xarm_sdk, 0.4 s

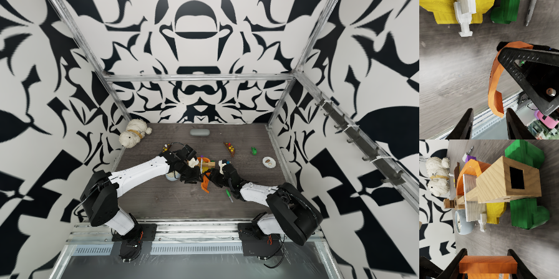R 266 -56 67, 46 71 -53, -13 -54 -83, 47. L 217 -4 109, -13 -50 -85, -2 -86 51, 36. Camera -54 -57 801, 63 -1 -78, -1 -100 1
right.set_servo_cartesian([266.1, -56.4, 67.3, -122.6, -8.7, -27.2])
right.set_gripper_position(433)
left.set_servo_cartesian([217.3, -3.5, 108.6, 149.1, 5.7, -4.8])
left.set_gripper_position(338)

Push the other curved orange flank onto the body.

right.set_servo_cartesian([267.1, -51.3, 75.3, -120.1, -8.7, -27.2])
right.set_gripper_position(19)
left.set_servo_cartesian([217.1, -3.4, 108.5, 149.1, 5.7, -4.8])
left.set_gripper_position(344)
